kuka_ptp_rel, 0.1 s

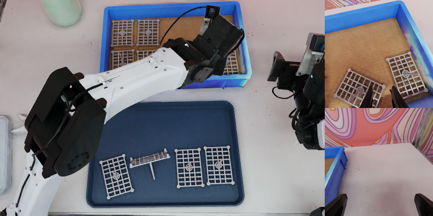R joints 2 98 26 54 8 4, 418 -313 103, 95 -11 -30, -12 -99 -2, 96. L joints -48 130 106 -26 -23 -26, 436 -87 98, 67 -17 -72, -25 -97 -1, 28. Camera -2 1 725, 41 3 -91, 1 -100 -3

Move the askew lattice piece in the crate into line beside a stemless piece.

L: PTP_REL {A1 0.05, A2 -0.27, A3 -0.47, A4 -0.62, A5 -1.10, A6 -1.63}
L: GRIP(29.1)
